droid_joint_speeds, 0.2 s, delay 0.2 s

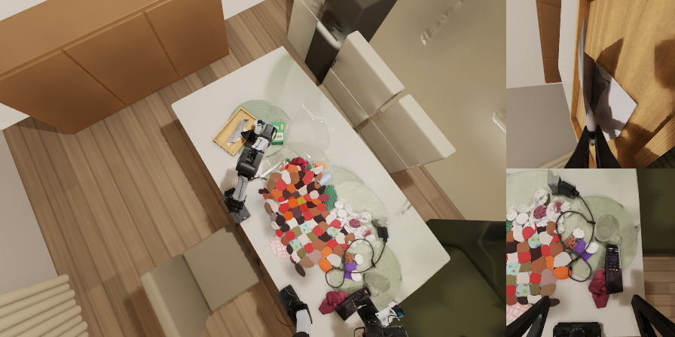R joints -13 76 96 -83 -5 -12, 277 -358 316, 46 -1 -89, 1 -100 1, 95. L joints 35 123 72 -23 -61 9, 247 664 50, -40 79 -47, 33 -36 -88, 8. Camera 54 216 1313, 10 18 -98, 86 -51 0

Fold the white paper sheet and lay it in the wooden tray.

[0.00, 0.00, 0.00, 0.00, 0.00, 0.00, 0.00, -0.01, 0.02, 0.01, -0.01, 0.00, -0.01, 1.00]
